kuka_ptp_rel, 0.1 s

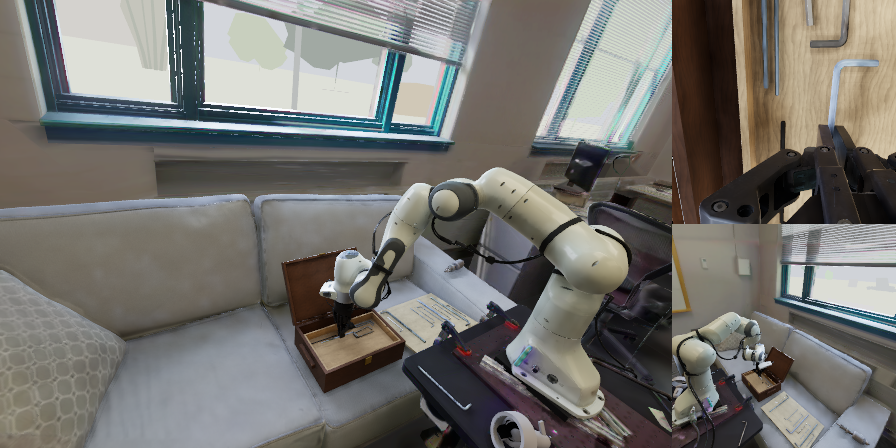R joints 19 71 5 -94 -21 159 -47, 502 242 98, -9 -6 -99, -99 6 8, 4. Camera -196 864 991, 73 -53 -43, -52 -84 16

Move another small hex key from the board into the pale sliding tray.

PTP_REL {A1 0.04, A2 0.31, A3 -0.10, A4 0.18, A5 -0.03, A6 0.29, A7 0.26}
GRIP(0.0)
